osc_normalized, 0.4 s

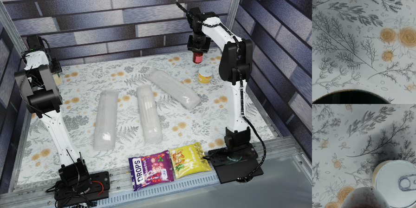R 489 -300 189, 38 -25 -89, -48 -87 4, 49. L 533 425 151, 59 13 -79, 22 -98 0, 65. Camera -355 103 851, 63 -14 -76, -21 -98 0

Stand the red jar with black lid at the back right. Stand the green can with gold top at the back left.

[0.259, 0.008, -0.163, 0.002, -0.009, 0.299, 0.26, 0.196, -0.188, -0.043, 0.010, -0.003, -0.099, -0.11]
